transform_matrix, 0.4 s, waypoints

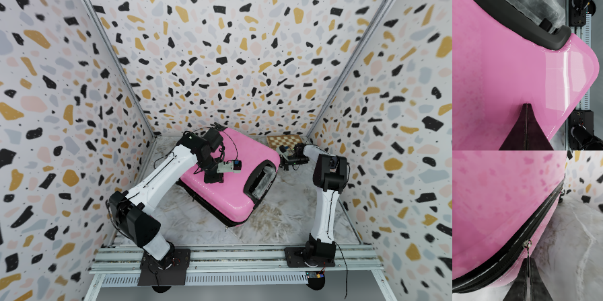R 456 -223 76, 9 94 -33, 98 -14 -14, 5. L 254 71 235, -5 -40 -92, -100 0 5, 0. Camera -58 63 802, 64 -2 -77, -1 -100 1
right matrix: 0.180 0.980 0.085 0.456 0.308 -0.138 0.941 -0.223 0.934 -0.143 -0.326 0.076; gripper: 0.005
left matrix: 0.015 -0.999 -0.047 0.254 -0.917 0.005 -0.400 0.071 0.399 0.049 -0.916 0.235; gripper: 0.000

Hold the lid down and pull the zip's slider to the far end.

right matrix: 0.273 0.943 0.192 0.413 0.222 -0.256 0.941 -0.258 0.936 -0.214 -0.279 0.067; gripper: 0.000
left matrix: 0.037 -0.996 -0.083 0.256 -0.952 -0.010 -0.305 0.082 0.303 0.090 -0.949 0.207
